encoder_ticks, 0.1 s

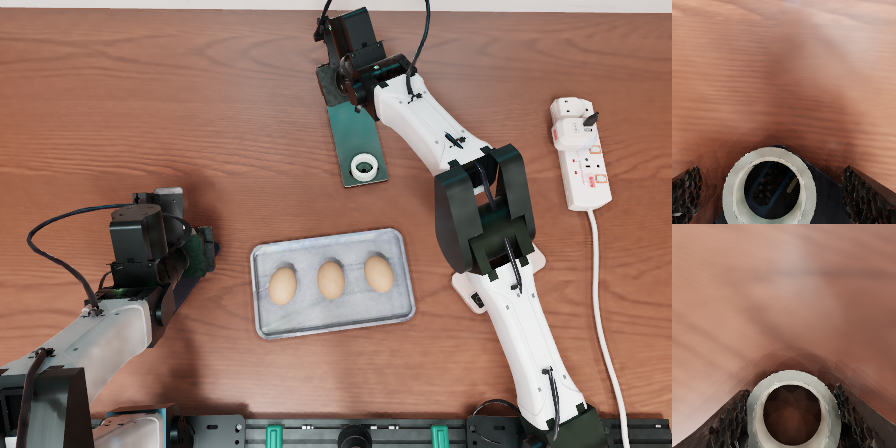R joints 26 158 135 -28 0 1, 607 28 17, 58 26 -77, 41 -91 0, 43. L joints 3 82 20 11 1 0, 302 275 26, 63 4 -78, 6 -100 0, 72. Camera 64 35 785, 32 -1 -95, 0 -100 1
2341,3840,3583,1732,2046,2056,43,2079,2977,2270,2178,2060,2049,72

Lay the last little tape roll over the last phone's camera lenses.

2341,3799,3563,1741,2046,2057,38,2079,2977,2270,2178,2060,2049,72
